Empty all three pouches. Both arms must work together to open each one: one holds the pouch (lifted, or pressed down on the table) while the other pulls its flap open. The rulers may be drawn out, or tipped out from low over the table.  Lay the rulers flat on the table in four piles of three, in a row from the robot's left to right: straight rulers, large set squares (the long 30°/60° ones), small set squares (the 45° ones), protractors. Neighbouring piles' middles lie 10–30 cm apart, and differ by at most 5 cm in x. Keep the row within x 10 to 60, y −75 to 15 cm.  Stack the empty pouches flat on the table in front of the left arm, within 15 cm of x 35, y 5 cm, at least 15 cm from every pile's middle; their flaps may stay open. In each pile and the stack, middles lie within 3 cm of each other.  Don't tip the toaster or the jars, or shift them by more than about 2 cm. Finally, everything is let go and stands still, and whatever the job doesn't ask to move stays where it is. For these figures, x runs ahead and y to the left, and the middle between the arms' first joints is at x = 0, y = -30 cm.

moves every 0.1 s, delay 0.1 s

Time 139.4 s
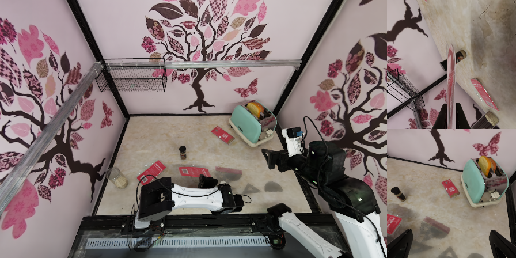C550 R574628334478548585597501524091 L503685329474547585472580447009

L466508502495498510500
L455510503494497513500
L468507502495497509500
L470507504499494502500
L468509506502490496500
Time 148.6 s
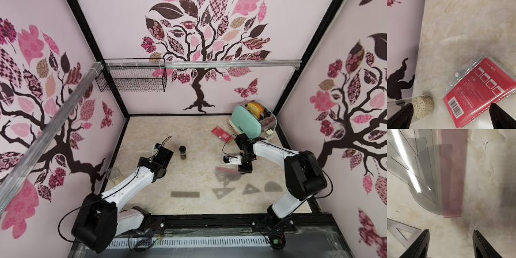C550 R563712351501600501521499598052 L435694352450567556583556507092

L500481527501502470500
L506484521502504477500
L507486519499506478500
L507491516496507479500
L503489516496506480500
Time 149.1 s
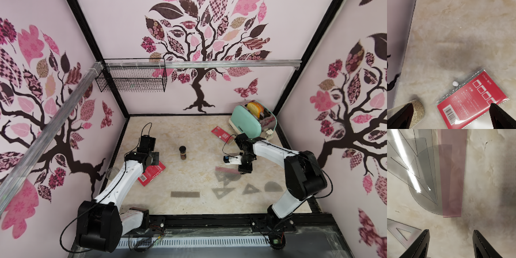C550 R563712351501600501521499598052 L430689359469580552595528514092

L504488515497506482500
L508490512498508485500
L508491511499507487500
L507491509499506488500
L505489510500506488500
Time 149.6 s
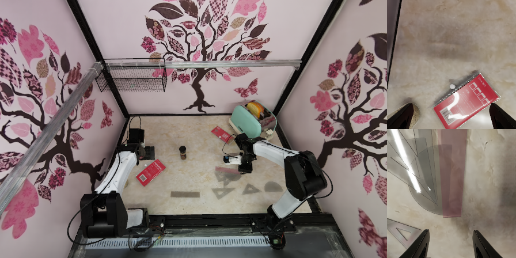C550 R563712351501600501521499598052 L427688363482587547598513513092

L504488511500505489500
L505488511501505490500
L507490509501505492500
L508491507502505493500
L508492506502505495500
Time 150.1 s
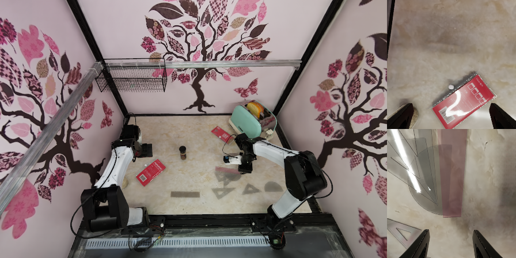C550 R563712351501600501521499598052 L425686364488589544599507513092

L508491506503504495500
L507491507503504496500
L507491507503504496500
L505492507503503497500
L504496504502502498500
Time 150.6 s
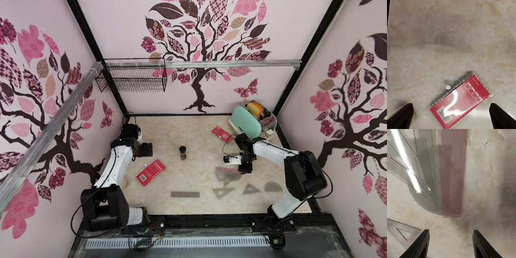C550 R563712351501600501521499598052 L427685365492589545599504510092

L502499502
hold
hold
hold
hold
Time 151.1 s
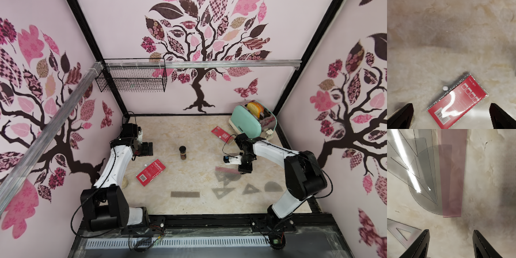C550 R563712351501600501521499598052 L428684366495589546600501508092

R499507500500499500500
R499513499499499500500
R499519499498499500500
R500522496497499500500
R500522494496498500500
R500521494497498501500
R500517495
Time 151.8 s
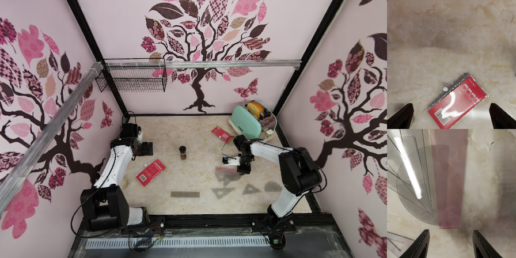C550 R563718352501600499521500598052 L428684366495588547600501508092

R501514494
R500512494
R500512494
R501510493
R501508493
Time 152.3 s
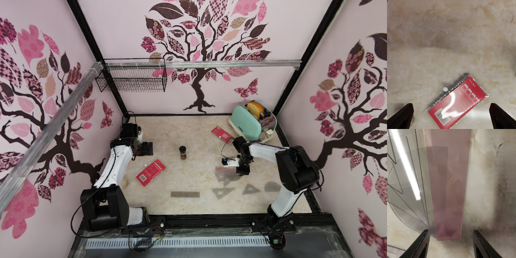C550 R563721352501600500520500598052 L428684366495588547600501508092

R501506493
R501506493
R501506492497500500495
R501506492497500500495
R501505493497500500492
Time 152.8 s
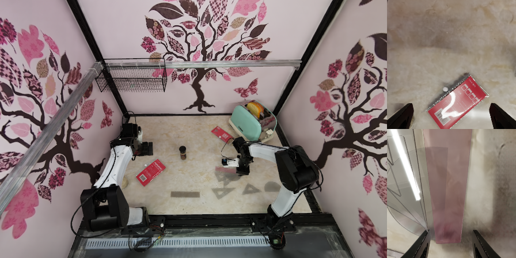C550 R562722352500600500520500598049 L428684366495588547600501508092

R502504494498500499492
R502504495498500499492
R502504496499500499492
R503504497499500499492
R503504498499500499492
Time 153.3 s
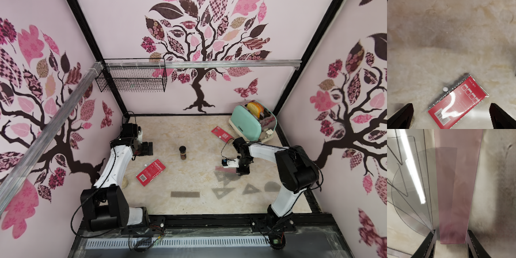C550 R562722351499600498520502598036 L428684366495588547600501508092

R503504498500500498492
R502504499500500498492
R503504499500500498492
R504504499500500498495
R503504499500500498506
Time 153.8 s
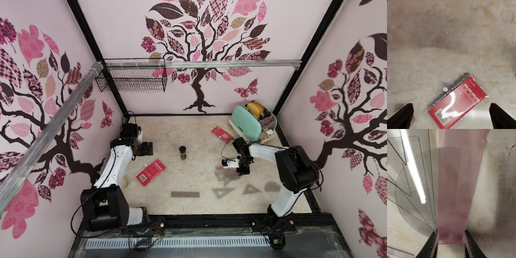C550 R562722351499600498519503598030 L428684366495588547600501508092

R503495499
R503487499
R504478500
R504470500
R503471501
R501475504503500499500
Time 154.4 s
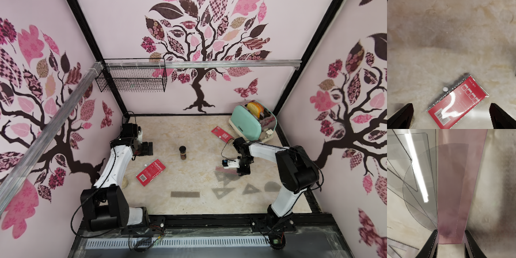C550 R563720349500600495519505598030 L428684366495588547600501508092

R501481505503500499500
R501485505503500499500
R501485507504500500500
R501485507504500500500
R500487507504500500500
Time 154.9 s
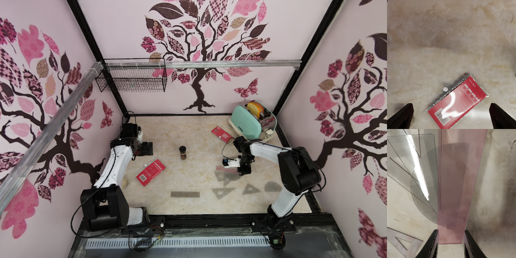C550 R563718349500600495519505598030 L428684366495588547600501508092

R500491505
R501496502
R501500499
hold
hold
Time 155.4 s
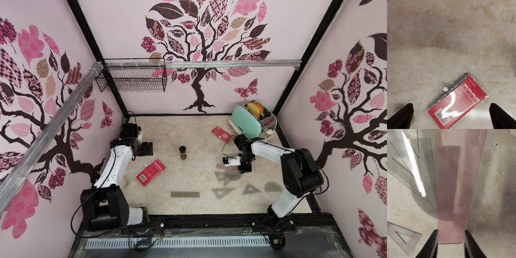C550 R563715350501600498519502598030 L428684366495588547600501508092

hold
R490500496500499500500
R481499491500498500500
R470498485500496500500
R463498481500496500500
R464498480500498500500
R464498480500499500500
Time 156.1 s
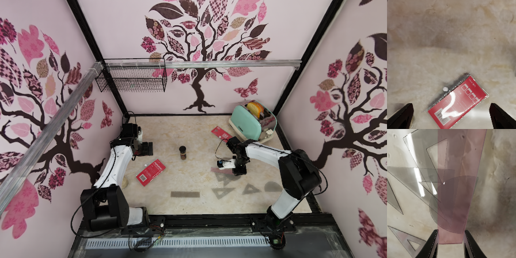C550 R553714346501600498511502599030 L428684366495588547600501508092

R463498481500500501500
R463497483501500501500
R462497483500500501500
R461499482500500501500
R463501481499500500500
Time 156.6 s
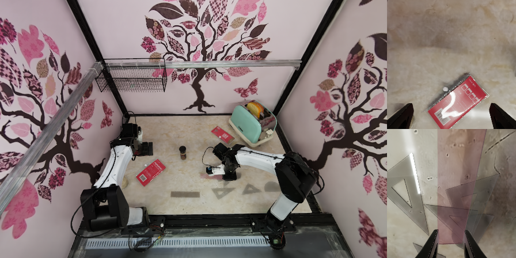C550 R538712338500600500504500600030 L428684366495588547600501508092

R464504480
R464506479497503498500
R465505480498504498500
R463505480498504498500
R463505479498504498500
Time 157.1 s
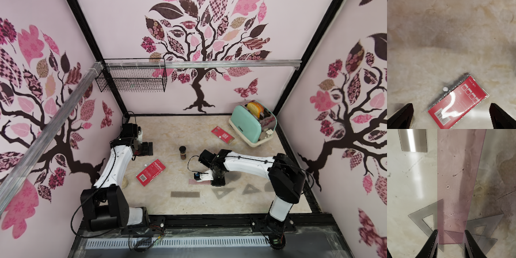C550 R522711331499600501500499600030 L428684366495588547600501508092

R465506481498504498500
R465506480498504498500
R465507480498504498500
R466507480499504498500
R478508486499503498500
